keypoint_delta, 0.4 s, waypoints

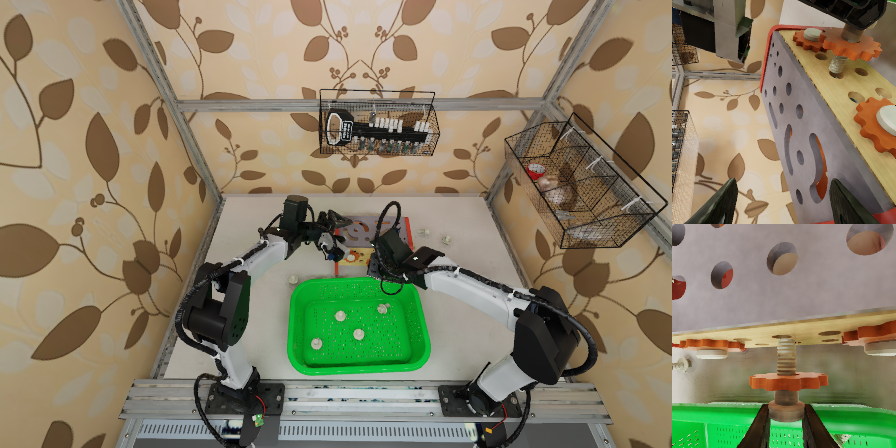R 111 744 434, -24 84 49, 94 33 -10, 24. L 20 681 529, 86 39 33, -32 91 -25, 67. Camera 875, -1 77 63, 100 1 0

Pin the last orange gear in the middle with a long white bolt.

R499501506519508496474493501 L496521499490516485499516504
